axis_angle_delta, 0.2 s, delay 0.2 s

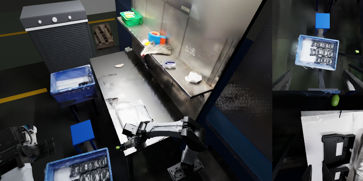R 232 -90 62, 18 4 -98, 98 -2 18, 19. L 276 354 316, 49 1 -87, 1 -100 0, 95. Camera -121 67 975, 63 -27 -73, -40 -92 0

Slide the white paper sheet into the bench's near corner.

right position: 2.7 -5.5 9.4; rotation: 0.79 -0.62 0.02 8.2; gripper: 1.9
